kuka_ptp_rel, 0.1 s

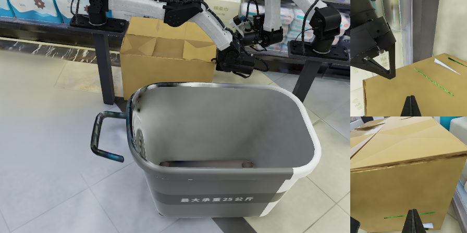R joints 33 174 60 80 -58 -19, 237 -78 226, -8 95 -29, 98 3 -17, 0. L joints -89 186 141 -49 -61 -2, 158 -84 225, 88 6 -48, -48 2 -88, 0. Camera -1044 0 1203, 64 6 -76, 14 -99 4

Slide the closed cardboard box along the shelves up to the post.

R: PTP_REL {A1 0.58, A2 0.71, A3 0.76, A4 -0.38, A5 -2.70, A6 -0.70}
L: PTP_REL {A1 -0.82, A2 1.54, A3 3.64, A4 -4.39, A5 -0.27, A6 -3.26}
